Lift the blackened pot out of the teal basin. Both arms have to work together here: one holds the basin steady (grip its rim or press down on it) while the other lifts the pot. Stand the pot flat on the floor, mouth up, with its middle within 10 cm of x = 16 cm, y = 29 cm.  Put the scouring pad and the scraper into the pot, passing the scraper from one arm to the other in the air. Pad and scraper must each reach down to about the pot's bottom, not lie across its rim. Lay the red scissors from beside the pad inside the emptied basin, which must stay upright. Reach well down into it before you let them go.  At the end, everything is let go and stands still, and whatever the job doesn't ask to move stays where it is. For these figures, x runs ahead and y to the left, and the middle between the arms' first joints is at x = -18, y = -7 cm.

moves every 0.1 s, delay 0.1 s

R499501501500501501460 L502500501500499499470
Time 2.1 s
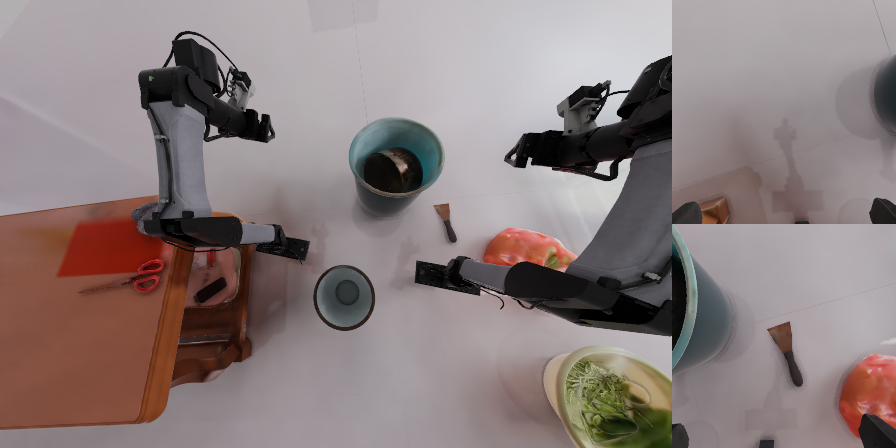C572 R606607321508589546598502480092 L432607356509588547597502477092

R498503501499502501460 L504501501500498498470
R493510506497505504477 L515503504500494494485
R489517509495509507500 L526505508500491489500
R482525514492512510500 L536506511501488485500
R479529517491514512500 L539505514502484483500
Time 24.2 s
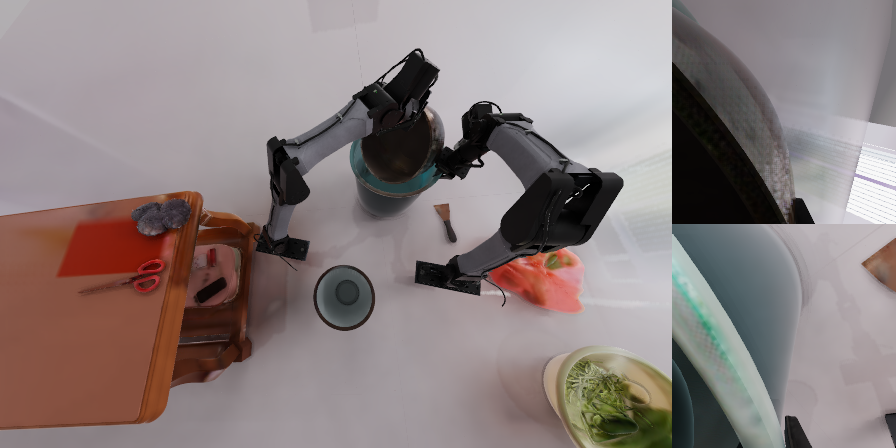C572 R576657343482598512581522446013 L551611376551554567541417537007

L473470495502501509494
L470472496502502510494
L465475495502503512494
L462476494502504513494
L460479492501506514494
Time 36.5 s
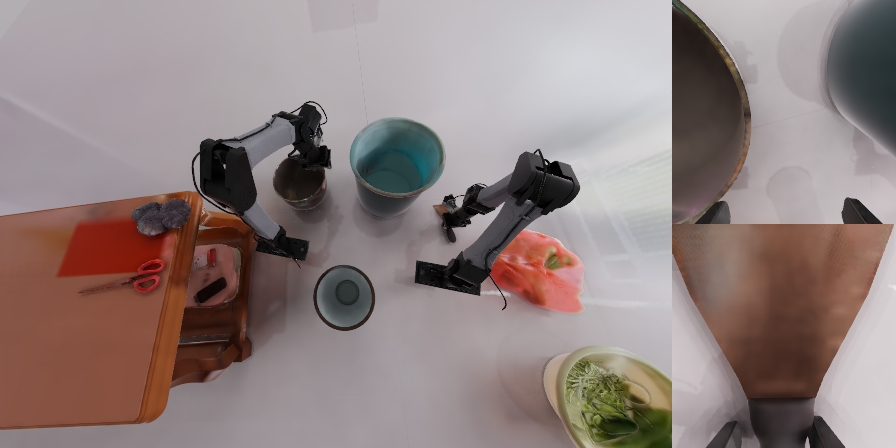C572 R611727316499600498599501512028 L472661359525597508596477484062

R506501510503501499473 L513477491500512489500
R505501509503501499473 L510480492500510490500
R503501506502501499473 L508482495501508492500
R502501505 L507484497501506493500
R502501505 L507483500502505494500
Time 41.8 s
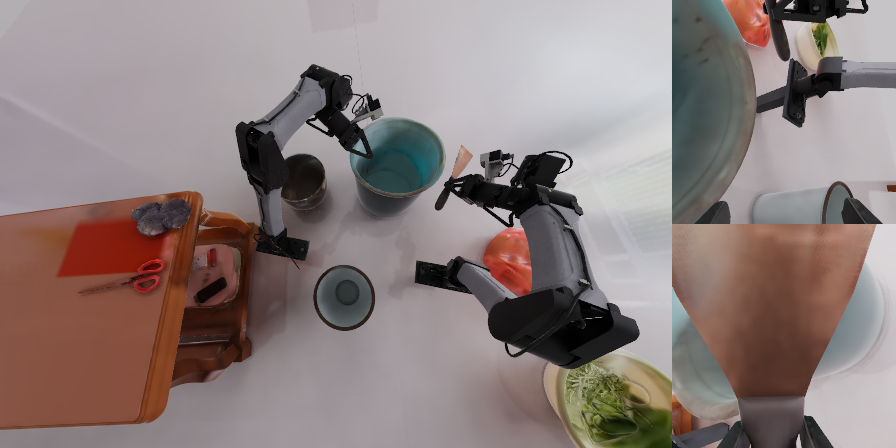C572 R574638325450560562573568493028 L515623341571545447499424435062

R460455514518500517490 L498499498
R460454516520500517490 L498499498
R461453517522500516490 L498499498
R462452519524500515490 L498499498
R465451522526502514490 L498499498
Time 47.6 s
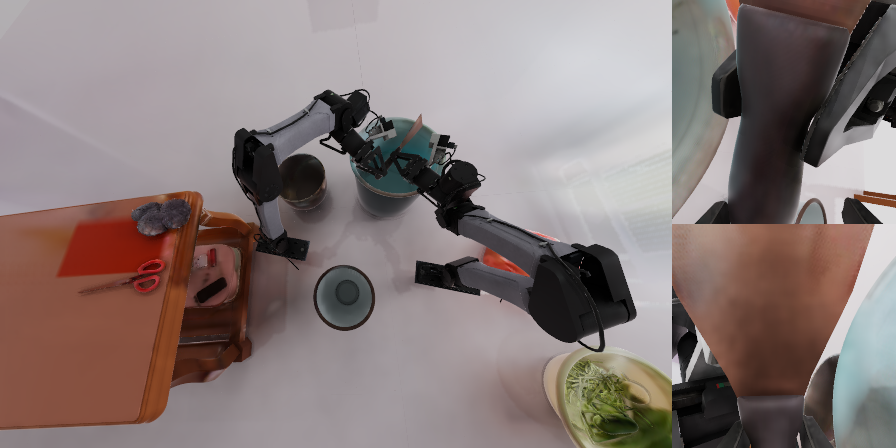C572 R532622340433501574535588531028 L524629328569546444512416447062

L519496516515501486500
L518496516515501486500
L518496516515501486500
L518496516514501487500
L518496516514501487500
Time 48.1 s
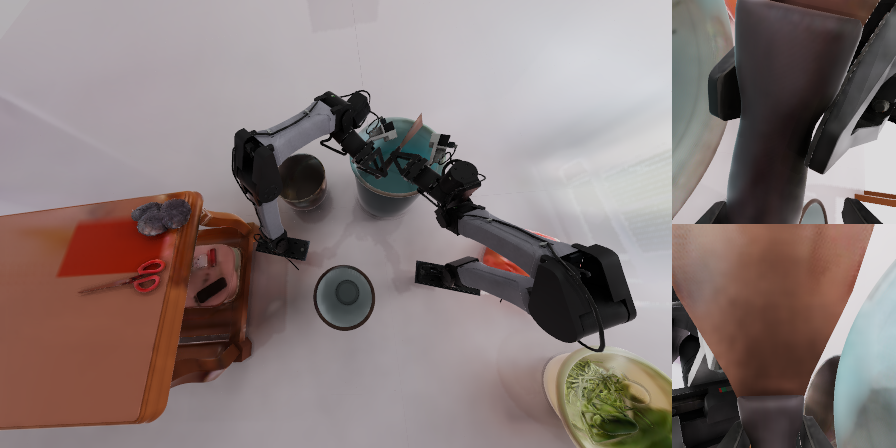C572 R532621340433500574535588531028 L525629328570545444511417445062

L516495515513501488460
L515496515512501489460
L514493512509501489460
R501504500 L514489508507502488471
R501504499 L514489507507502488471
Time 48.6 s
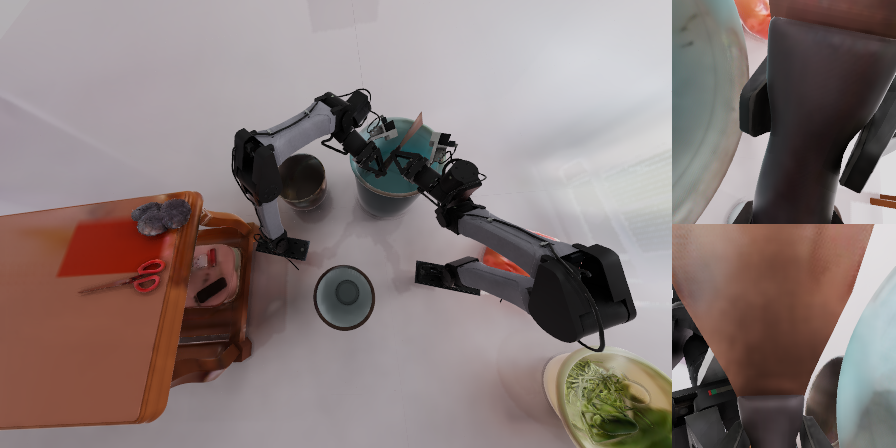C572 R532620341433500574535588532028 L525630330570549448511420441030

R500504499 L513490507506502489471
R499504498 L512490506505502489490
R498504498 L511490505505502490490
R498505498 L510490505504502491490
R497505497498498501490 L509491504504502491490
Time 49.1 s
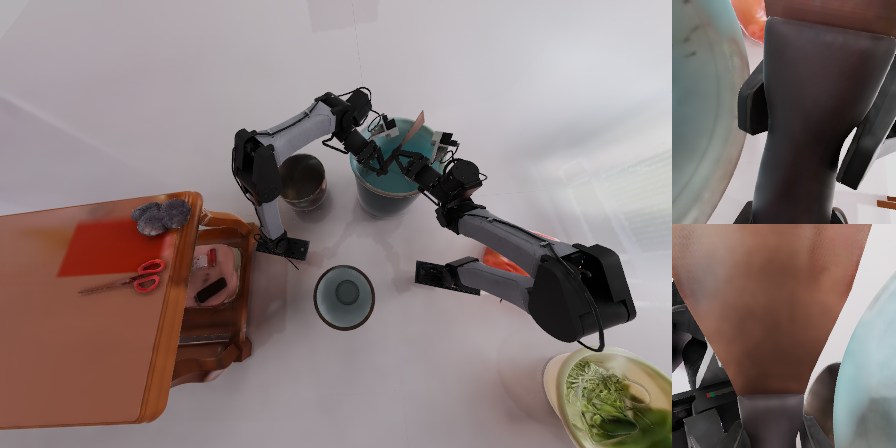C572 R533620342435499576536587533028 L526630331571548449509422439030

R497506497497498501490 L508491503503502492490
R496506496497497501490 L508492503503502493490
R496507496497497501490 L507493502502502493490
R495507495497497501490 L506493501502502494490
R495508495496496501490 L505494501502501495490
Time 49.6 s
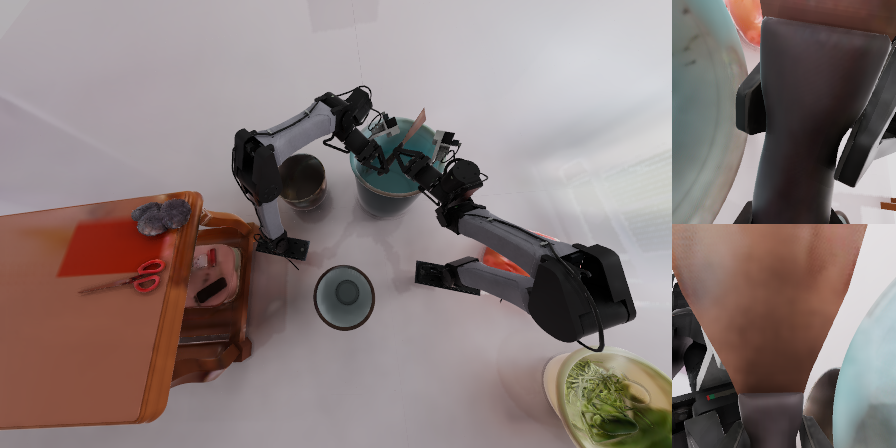C572 R534619342436497577537587533028 L527629332572547449507422438030

R495508495496496501490 L504495501502501495490
R494509495496496501490 L504495500502501496490
R493510494496496501490 L503496500501501496490
R493510494495495500490 L502497500501501497490
R493511494495495500490 L502497499501501497490
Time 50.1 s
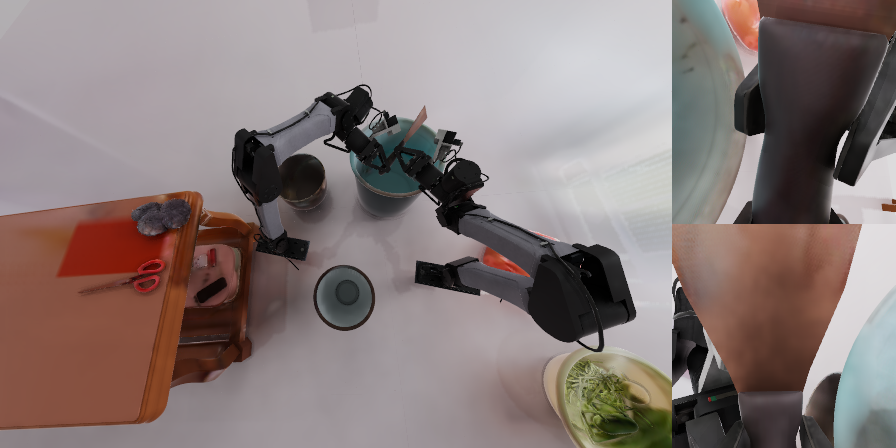C572 R534618343437496578537586534028 L528629332573546450506422438030

R492512493495495500490 L501498499
R492512493495495500490 L501498499
R492513493494495500490 L501498499
R492513493494494500490
R491513493494494500490
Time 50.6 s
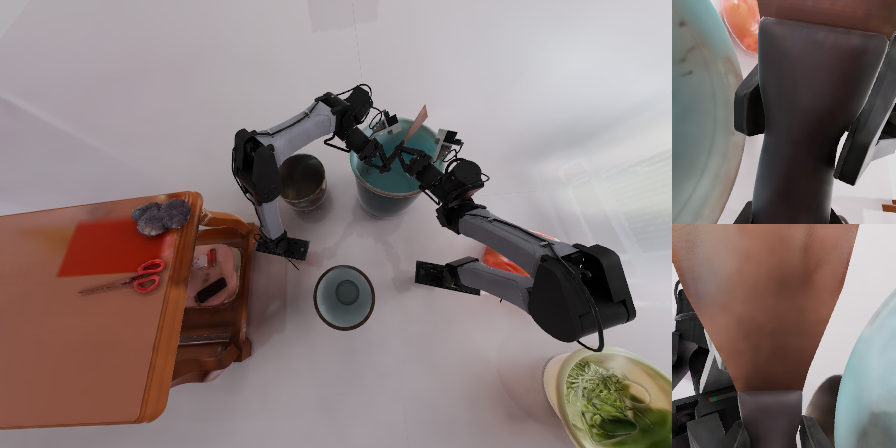C572 R534618343438495578537586535028 L528628332574545450505422438030

R491513493494494500490
R491514493494494500538
R491513493494494500538
R492514493494495499530 L499502499
R502506500 L489515503498496513490
R502506499 L488517504498494514490
R502506500500500497500 L488517504498495514490
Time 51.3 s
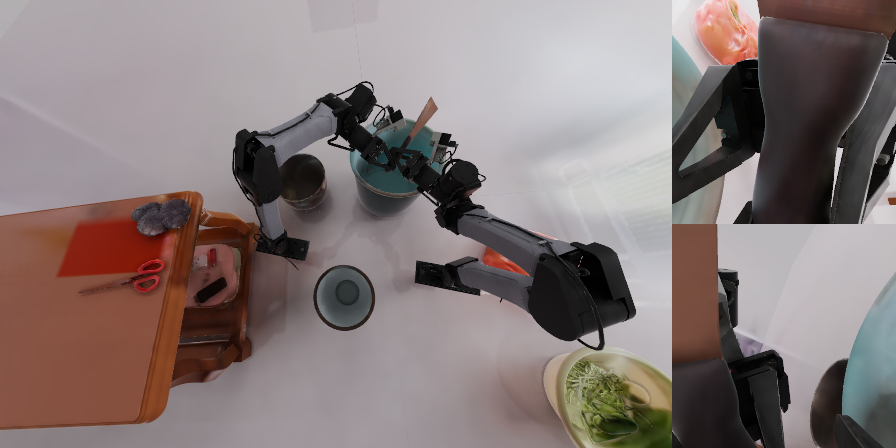C572 R532620341433498574532589532065 L532624331576536446490424435030

R502506500 L489516503498495514490
R502505500 L490515502498495513490
R503502501 L492513502499496511490
R504499500 L493510502499497509490
R505497498 L494507502499497507490
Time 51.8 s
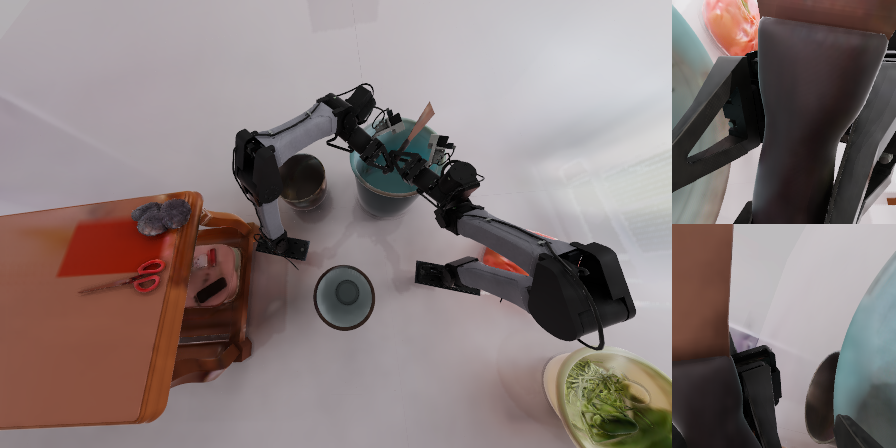C572 R531623340432502573534589530065 L530627331574542447497423436030

R511496490501501500500 L493506502499497506490
R518496482500500500500 L492504502499498505490
R522494472501499501500 L481505502500497509490
R524492469502498501500 L469508501500496513490
R519484468506496502500 L459510501501496517490
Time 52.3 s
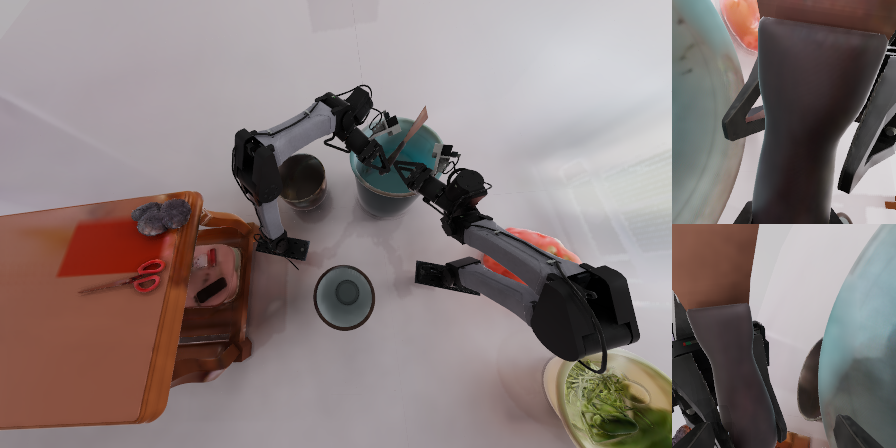C572 R537627331430506571535590527065 L526630333572548450509423437030

R515476468509495502500 L453510499502496519490
R509466468514493502500 L450511497502496519490
R505460468517493502500 L450512497501497520490
R501458468519492502500 L449513497500497520490
R498459468519492502500 L448515497499497521490
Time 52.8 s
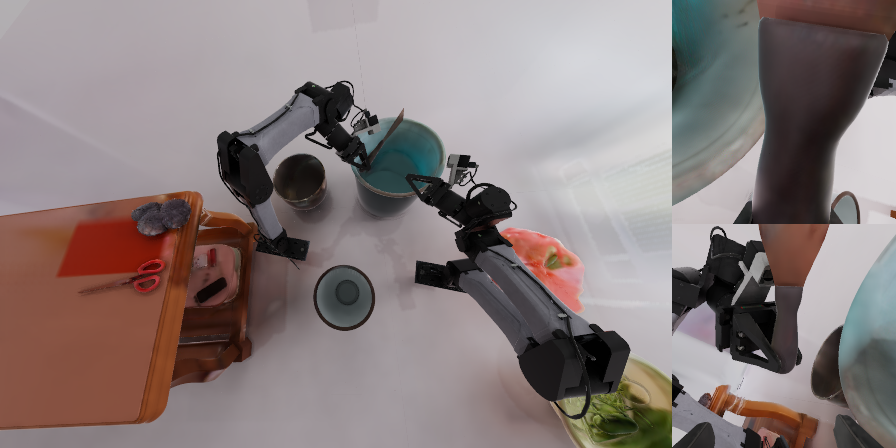C572 R540618318423496564530586542065 L509631336565564459530429436030

R497461469519492502500 L448515496499497521490
R496461469519492501500 L447514495499497520490
R496460468520492502500 L447514494499497520490
R495458466521492502500 L447515494498497521490
R495456465522492503500 L447516495497497521490
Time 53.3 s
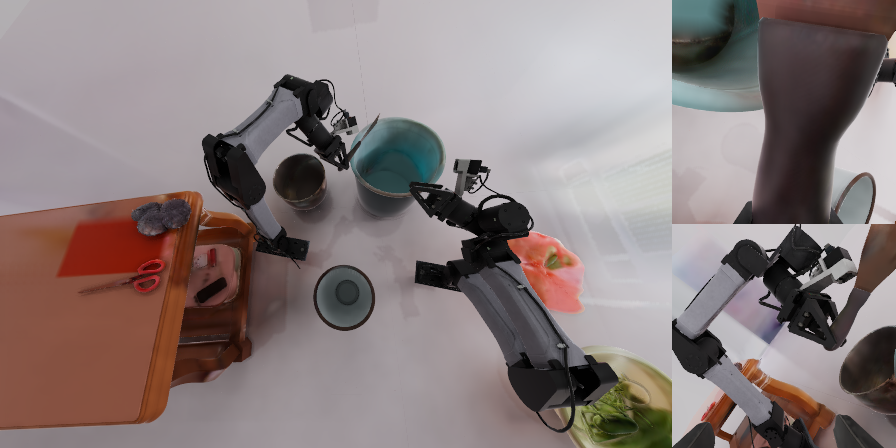C572 R538608305415485550522576561065 L492633340554577467550439439030

R496453463524492503500 L448516495497497521490
R495450461525492503500 L447517495497498522490
R496448461526492504500 L448517494497498522490
R498446462526493505500 L448519494496499522490
R500445465525495506500 L448521494495498523490
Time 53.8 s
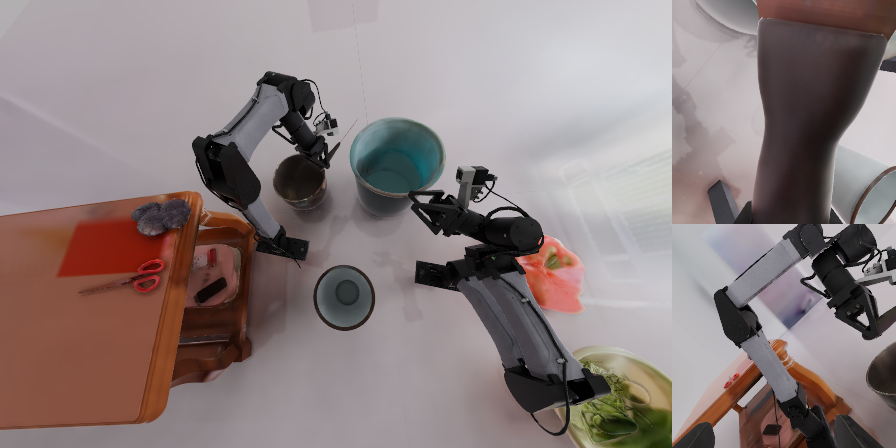C572 R535602293409478534513565575065 L475637344539588472567453443030

R501448470523497506500 L448522493494498524490
R502452474520498506500 L448524492493498525490
R504459482517501506500 L448525491491498525490
R506463486514502506500 L447526490489497526490
R506466489513503506500 L447527490488497527490
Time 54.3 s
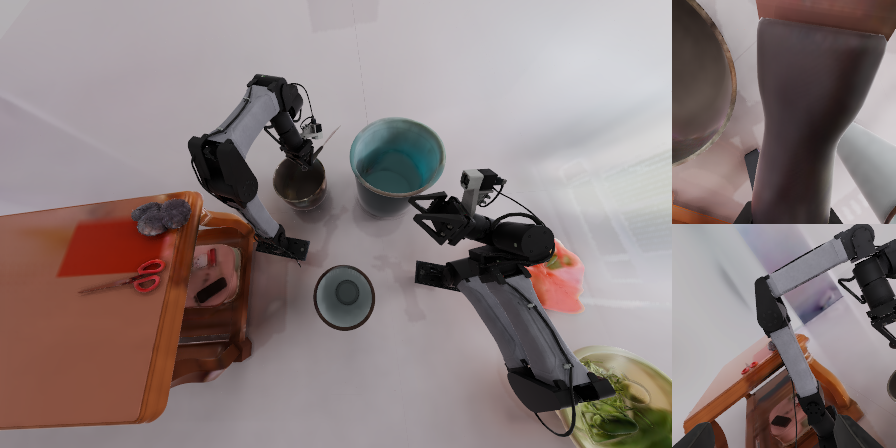C572 R534597288407475526507557582065 L458643348520595476580470447030

R506466490513503506500 L447528489486496528490
R506466490512503506500 L448530489484496529490
R506466490512503506500 L447530489483495529490
R506470491511503506500 L448530490483495528490
R505481496507503505500 L449529490483496527490
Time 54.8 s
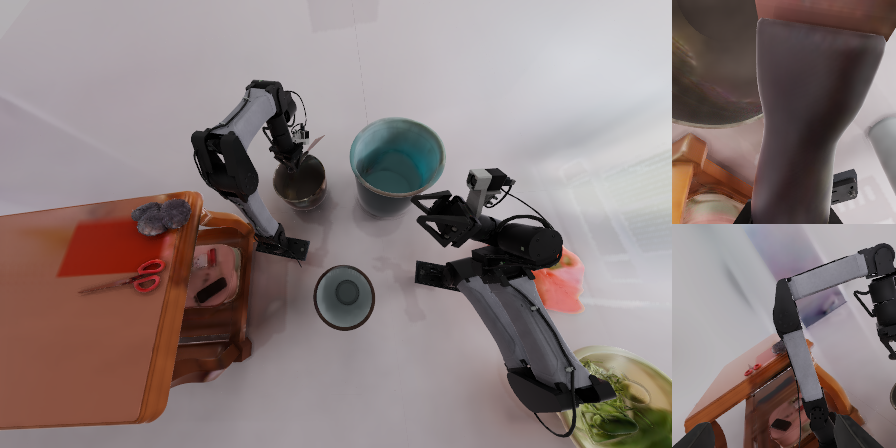C572 R534591285407471523506550586065 L443650351498596472589489456030

R503491501503503504500 L454532492484497525490
R502496503500502503500 L458535494485497523490
R501499503 L466541497487498520490
R500501503 L471546501490499516490
R500503503497500500500 L479550503491500512490
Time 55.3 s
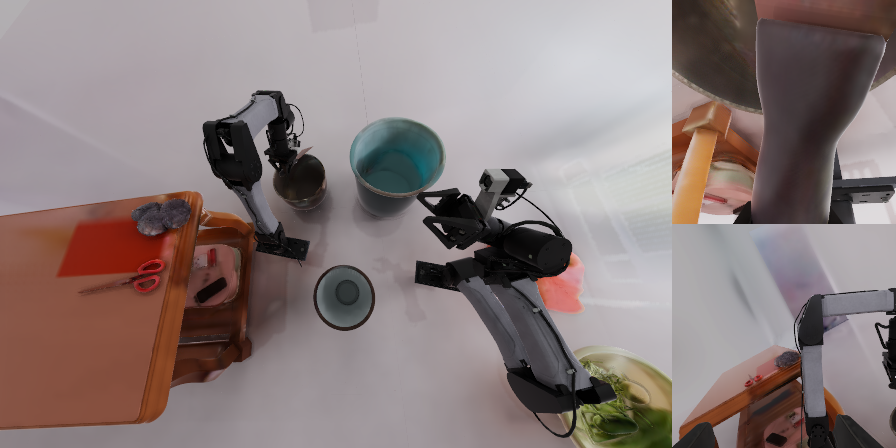C572 R535587284409466524506546589065 L431661353482591462592503462030

R499504502497500499500 L484551503493500510490
R499504502 L489553502493501508490
R499504502 L491553500493501507490
R499504502 L492554498494502506490
R499504502 L493555498496502505490
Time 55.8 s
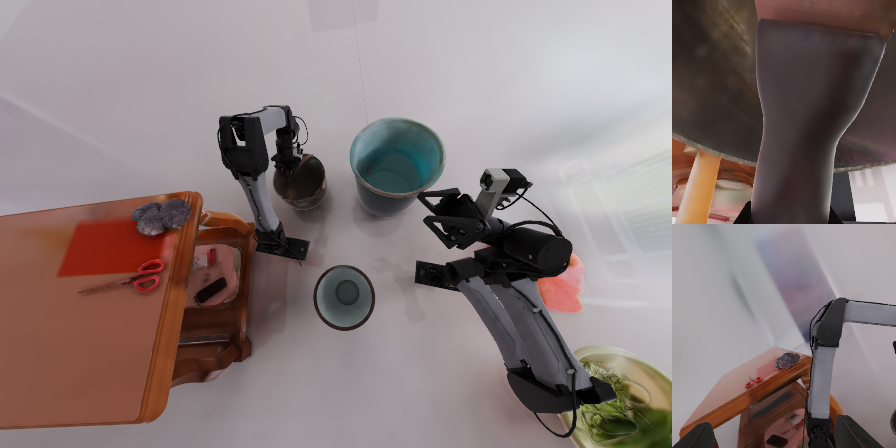C572 R535587285409466525506547588065 L430678357479589459593505463030

R499504501 L492558500501502503490
R500502501 L491561499503502502490
L489562497506503501490
L490561500509503500490
L493559500513503499490
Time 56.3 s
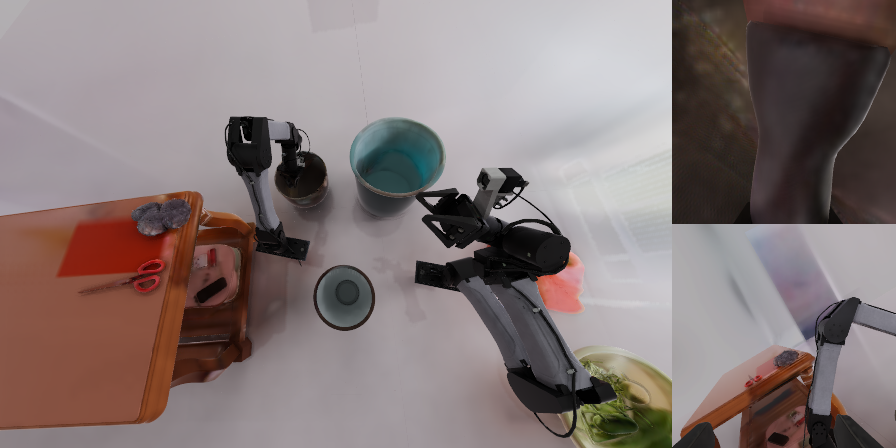C572 R535588285409467525507549587065 L428695358480592467593507464029

L495557502515502498490
L497544503512502498490
L500537501511502498490
R500499498 L502534498511502497490
R499499498 L502532495510502497490
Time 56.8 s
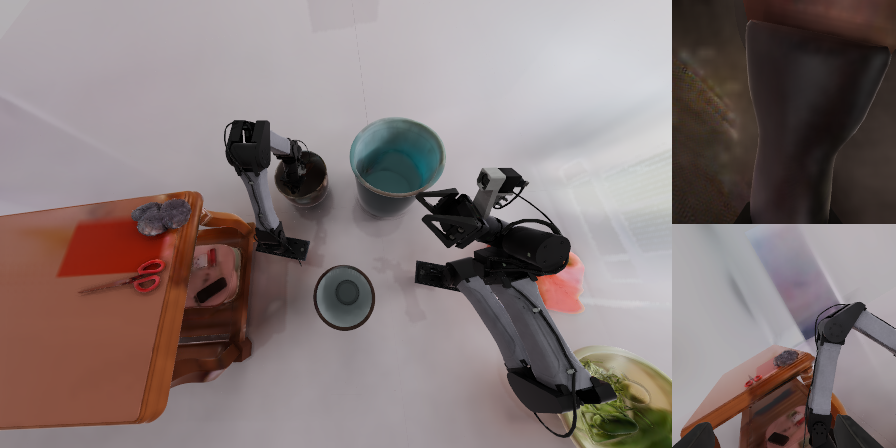C572 R535588285409467525507549587065 L428709358484597482593509465029

R499499498 L502527492508502497490
L502522491507502498490
L501517491505502499490
L500512489502503500490
L499509487
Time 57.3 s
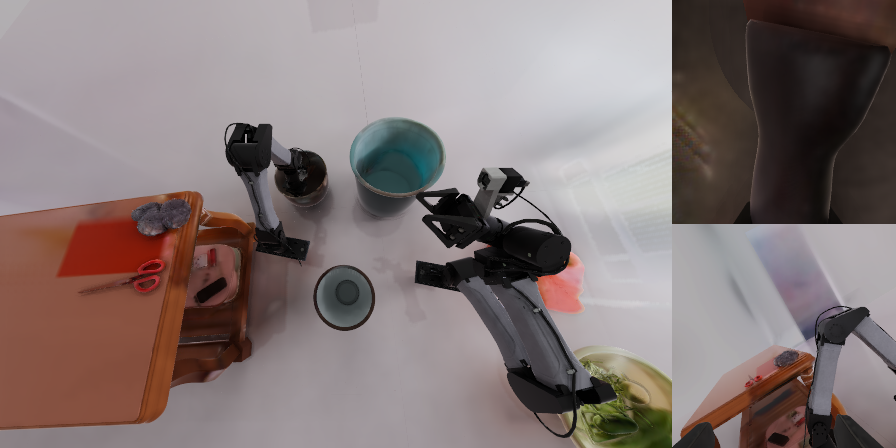C572 R535588285409467525507549587065 L429716357488599492594509466029

L498508483498503501490
L498507480497503501490
L498506480496503501490
L498505482497503501490
L498504485497502502490
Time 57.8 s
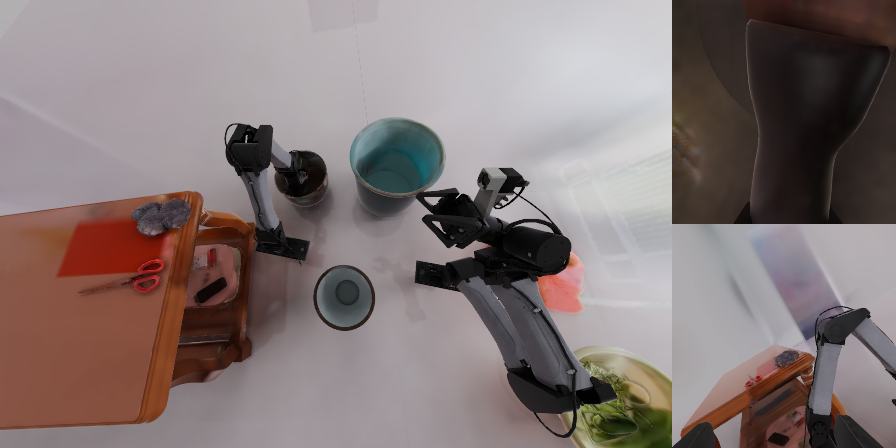C572 R535588285409467525507549587065 L429717355489599492594508466029

L498503486497502502490
L498503488497502502490
L497503488497502502522
L498503488497502502522
L497502488497502502519
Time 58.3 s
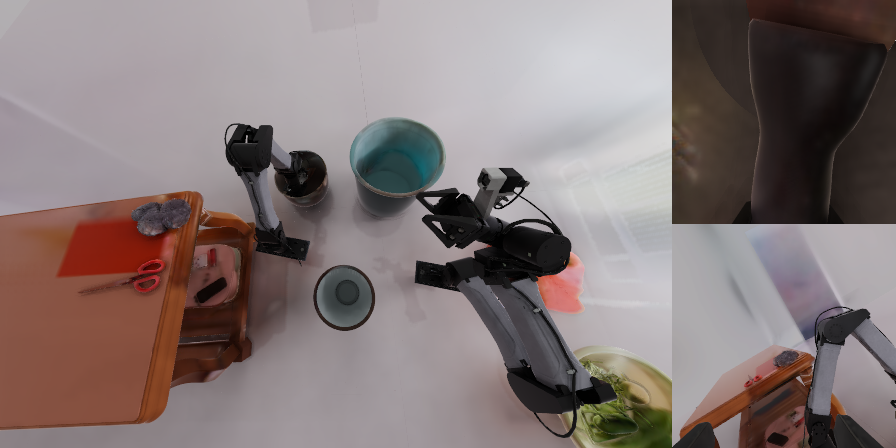C572 R535588285409467525507548587065 L429718354489599492594508466049

L498502490497502502500
L497501490497501501500
L497500491497501501500
L497500493
L498499496
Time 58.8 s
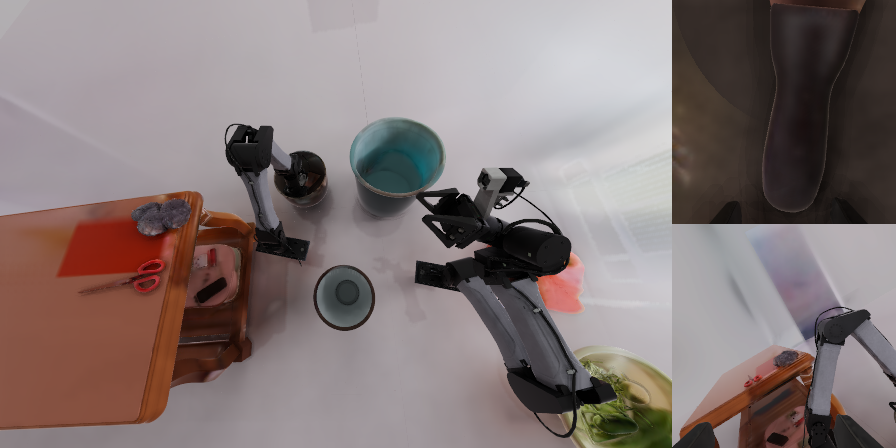C572 R535588285409467525507548587065 L429718353489599491593507464050

L498499497
L498499497
L499499497
L499499497
L499499497
L498499497
L499499498
hold
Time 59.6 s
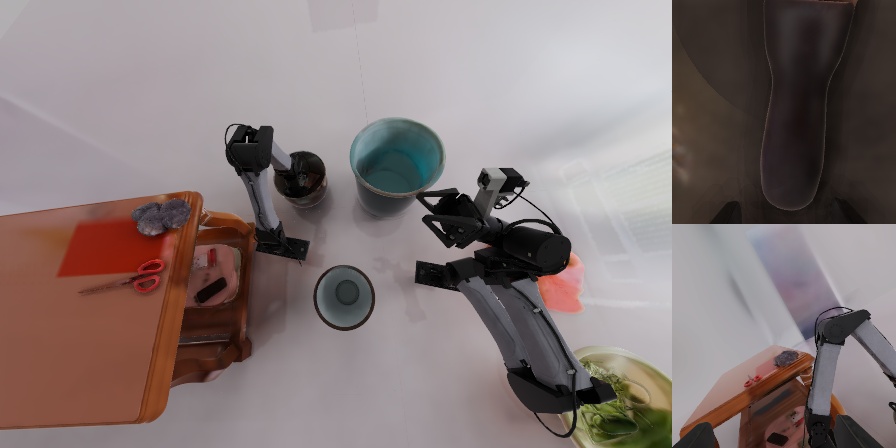C572 R535588285409467525507548587065 L429718352488599490593507464050

hold
hold
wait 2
L501489500499500501500
L501479499496500501500
L503467502495499501500
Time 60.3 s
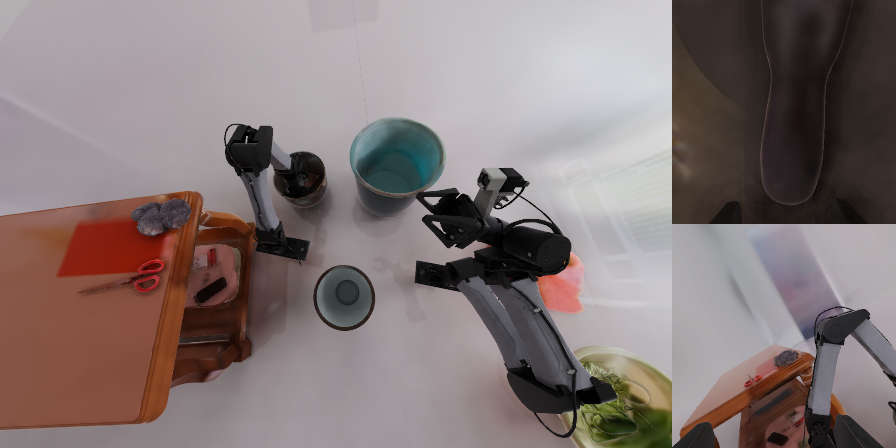C572 R535588285409467525507548587065 L428716351487599488593508464050

L505461505495498501500
L508459513498496500500
L511459520501495500500
L510459524503493500500
L510459524505493501500
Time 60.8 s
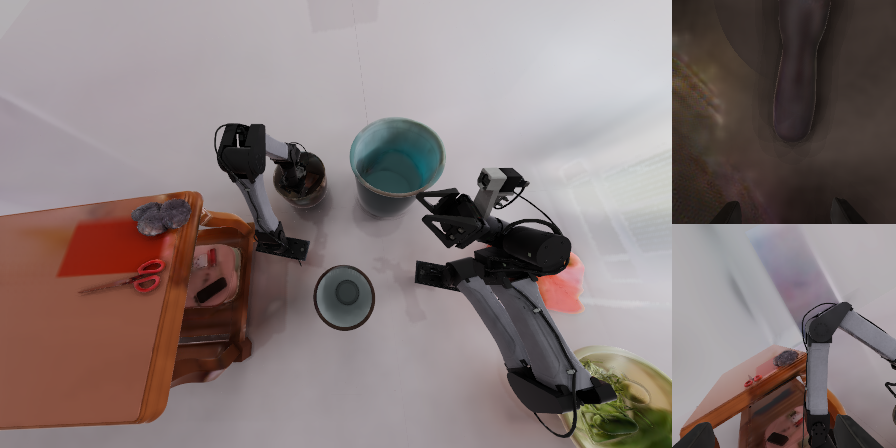C572 R535588285409467525507548587065 L430700355486598485593508465050

L505458520506492501500
L501456517506491501500
L496455514507491501500
L492455513507490502500
L488456508508490502500
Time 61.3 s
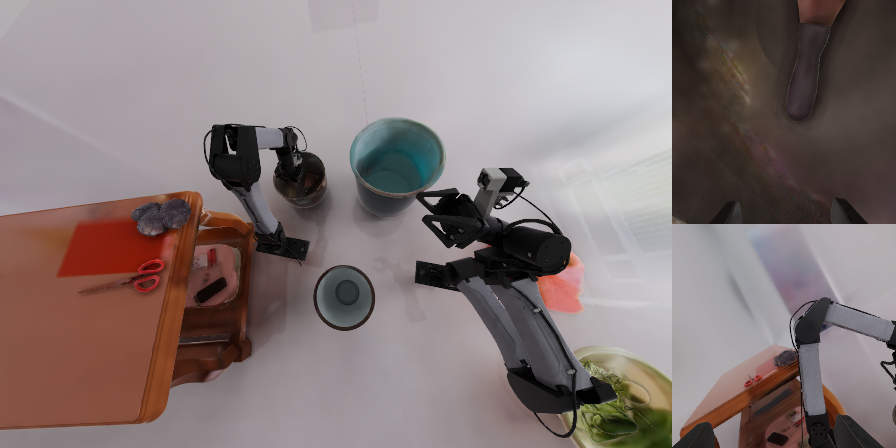C572 R535588285409467525507548587065 L430684358484598489595512472050

L484457507508489502500
L481458504508488502540
L481458504509488502540
L480459502509488502523
L480459501509489502500
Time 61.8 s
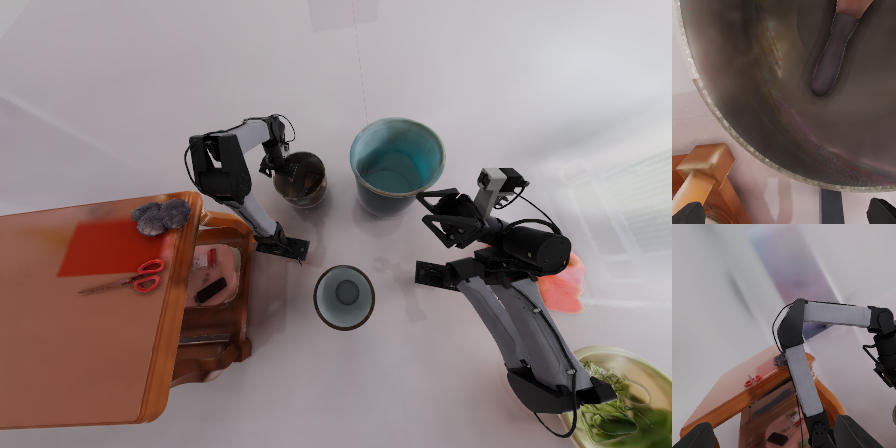C572 R535588285409467525507548587065 L422669355481598493597517485090

L479459501509489502500
L478459501510489502500
L478460500510489502500
L478460499510489502500
L478460498510489502500
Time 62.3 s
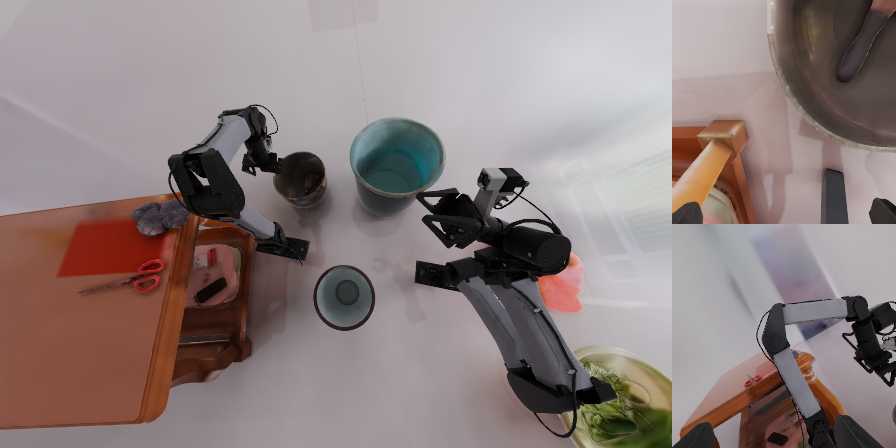C572 R535588285409467525507548587065 L414654350479598497598521498092

L477460498510488502500
L477461498511488502500
L477461498511489502500
L477461497511489503500
L476460497511490503500
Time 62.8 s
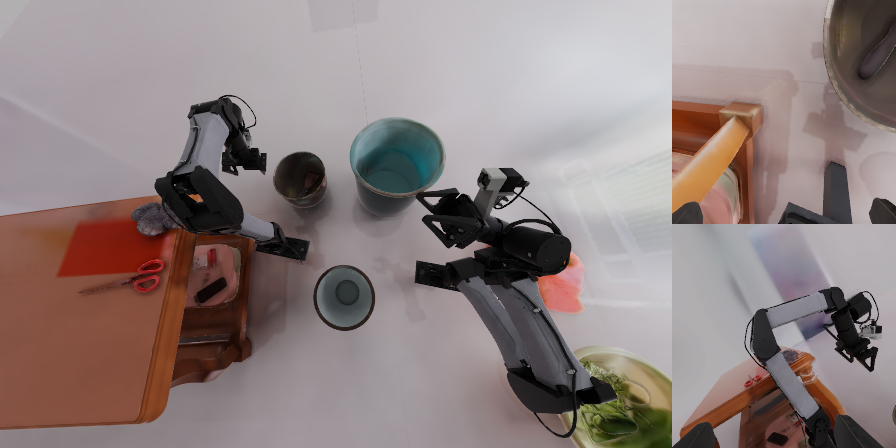C572 R535588285409467525507548587065 L405641344476597501596523513092

L476460497511490503500
L475461496511490503500
L475461495511491504500
L475461495511492504500
L475461495511492504500
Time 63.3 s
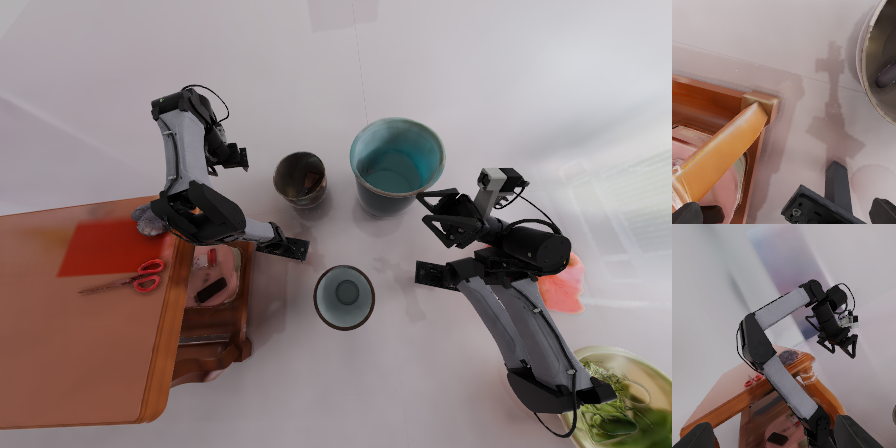C572 R535588285409467525507548587065 L396628337473596505592524530092

L474461495512493504500
L474462494512493505500
L475462494512493505500
L476462494513493504500
L475463494513493504500
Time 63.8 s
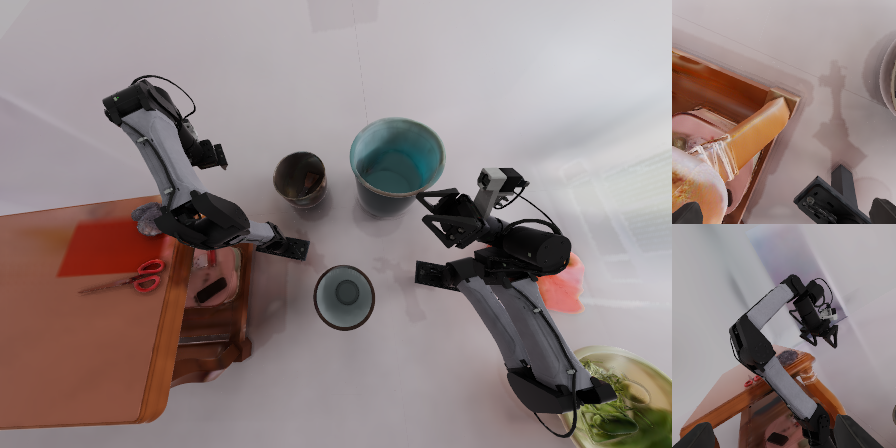C572 R535588285409467525507548587065 L387615329467594508586526544092

L476465492513494504500
L478467491513495503500
L479469489513495502500
L479470487513495502500
L479472486512495502500
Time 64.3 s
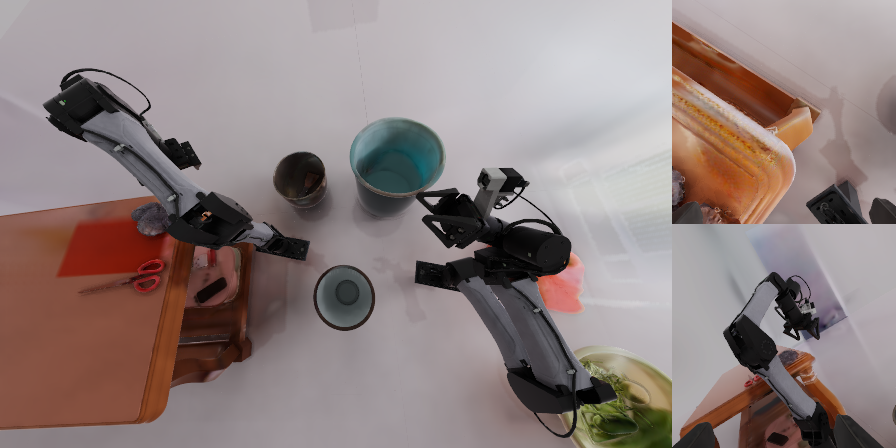C572 R535588285409467525507548587065 L376603320459590513575526560092

L479475485511495501500
L478479484511495500500
L477484484511495499500
L476492482510495497500
L477495483509495496500
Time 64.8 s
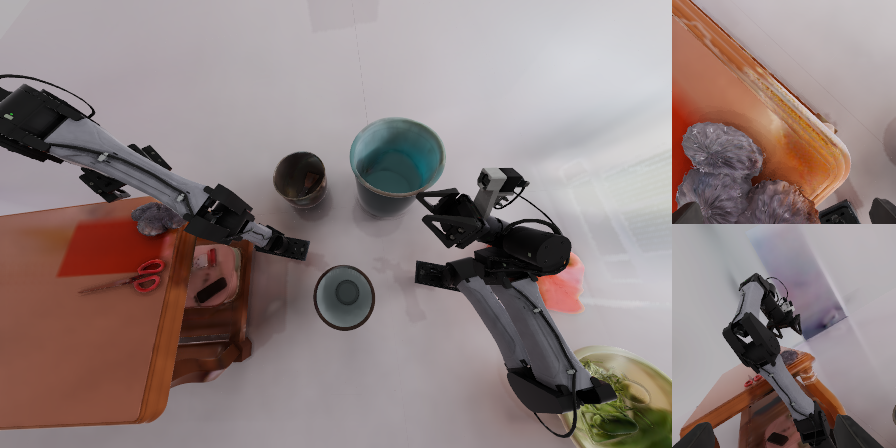C572 R535588285409467525507548587065 L367595307452587514562522575092

L483497492508498497500
L485498495508500497500
L487500496507500498500
L485500494507498498500
L485500497506499498500
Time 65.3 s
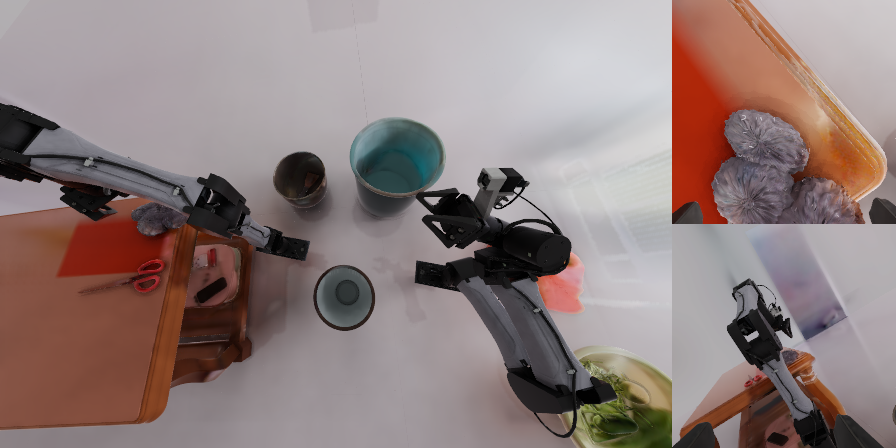C572 R535588285409467525507548587065 L362595298452587513555518582092

L487499502506501499500
L488499502505501499500
L490498502505501500500
L489498501505501500500
L488499501505500500500
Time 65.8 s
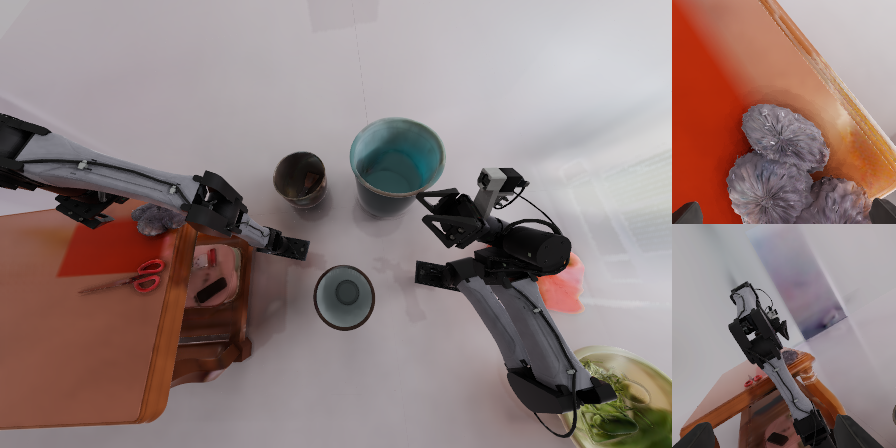C572 R535588285409467525507548587065 L361595295453587512551516584092

L488499501505500499500
L488500501505500499500
L488499504505501500500
L491499506505502500500
L491498508505503500500
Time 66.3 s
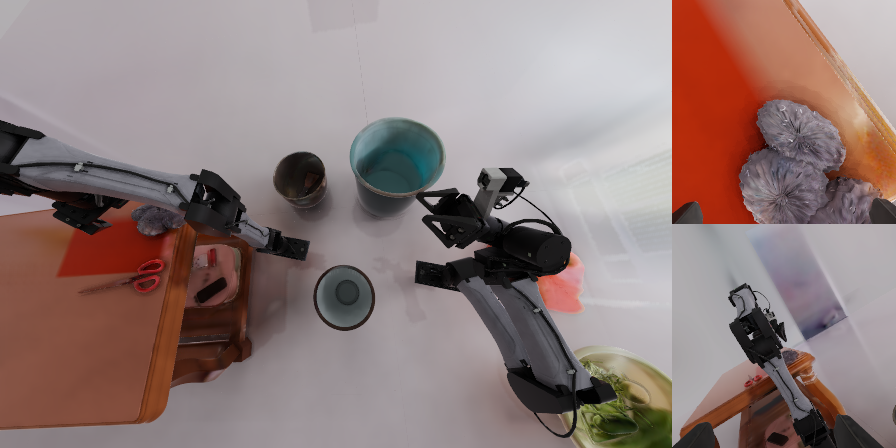C572 R535588285409467525507548587065 L359596292453588510548516586092

L491498508505503500500
L491498508505503500500
L491498508505503500500
L493498507504503500500
L496498506503502501500
L498498504
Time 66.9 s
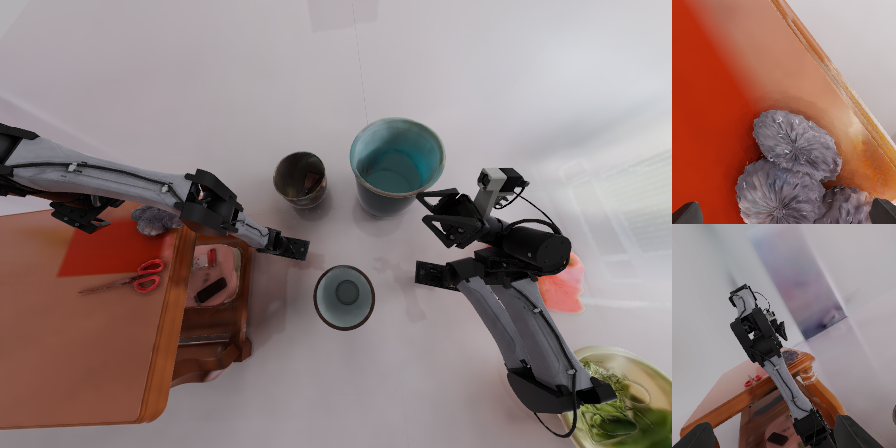C572 R535588285409467525507548587065 L357596294454588515550512586092

L499498502
L499498500
L499499500
L499499500
L498499499
L498499499
L498499499
L498499499
L498499499
L498499500
L496507500500498497500
L493516500500496493500
L490528501499495488500
L487538502499495484500
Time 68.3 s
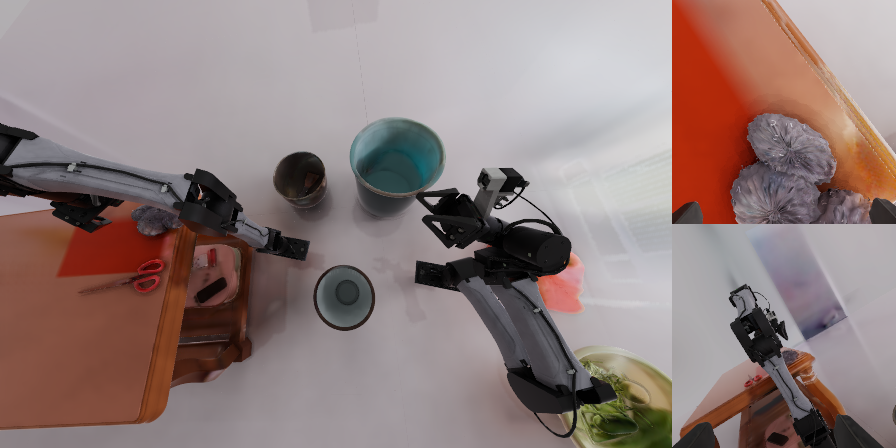C572 R535588285409467525507548587065 L357597294456588516551510586092

L488533501499495486500
L489530501499496489500
L490524502498497492500
L491520502498497494500
L488519503498498495500
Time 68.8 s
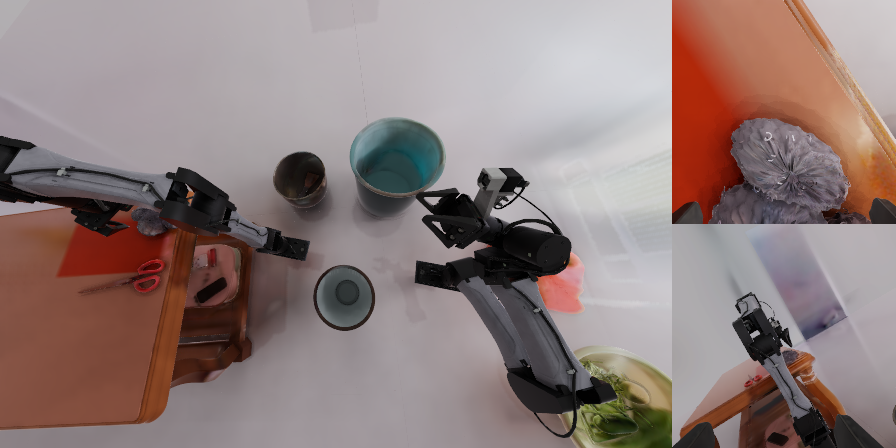C572 R535588285409467525507548587065 L355607295469594515550503587092

L488519502498497495500
L487516502498497497500
L487516502498498497500
L487515502498498498500
L487515501498498498500
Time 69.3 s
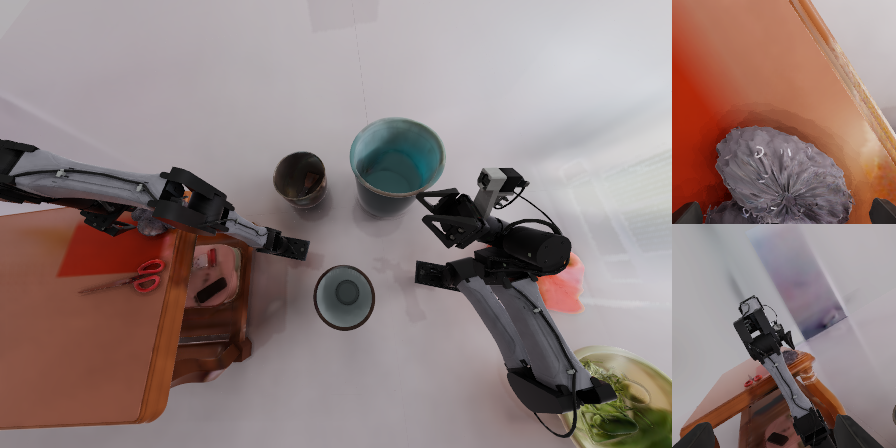C572 R535588285409467525507548587065 L355610296473595514550501587092

L488517501498498497500
L489517501498498497500
L490517502498498496500
L490514502498498497500
L489511501498498498500
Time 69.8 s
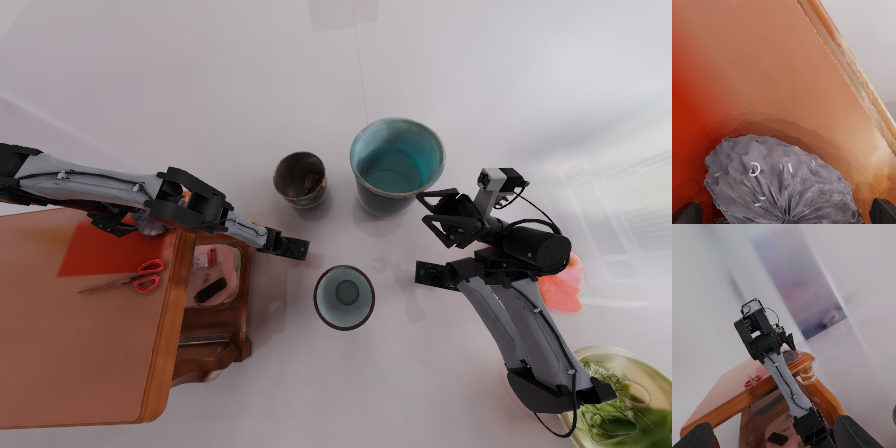C572 R535588285409467525507548587065 L355614296476596514550500587092

L490510501498498499500
L490509501
L490509500
L491508500
L492508500
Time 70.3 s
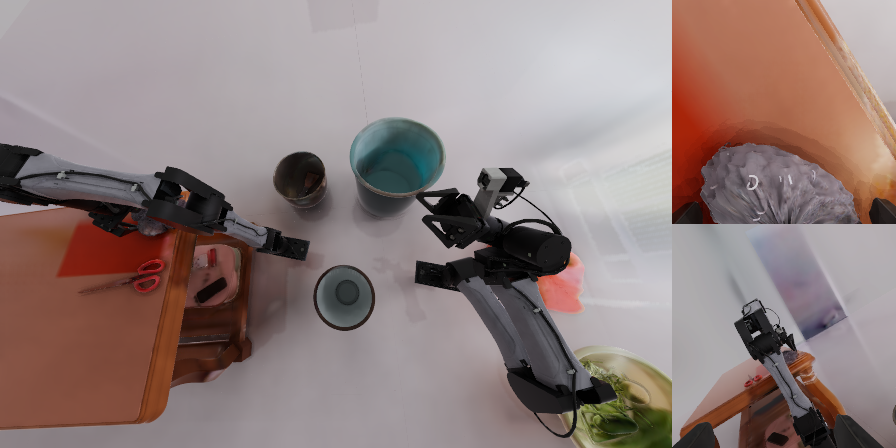C572 R535588285409467525507548587065 L354615296477596514550500587092

L494505500499498499460
L497502500500499500460
L499500500500499500460
L501499501500500500460
L501499500500500500460
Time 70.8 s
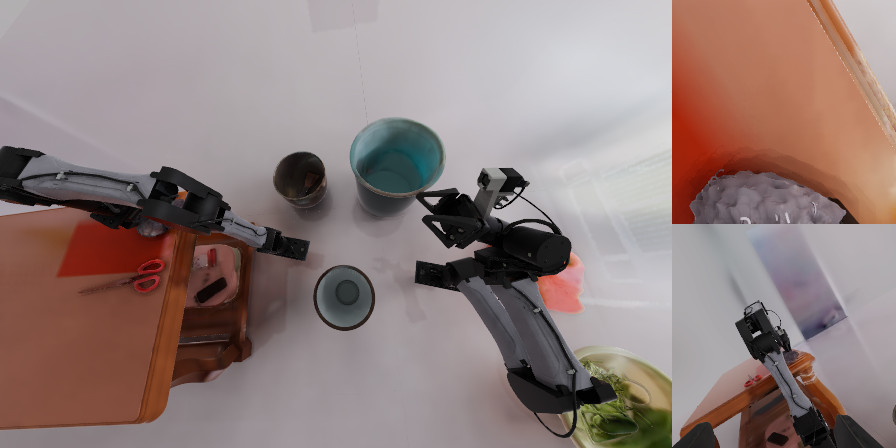C572 R535588285409467525507548587065 L352617296477597512548501588035

L501499500500501500467
L501499500501500500467
L501499500500500500467
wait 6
L501495500
L501492500500500501490
L503481501501500504490
L506472503501500506490
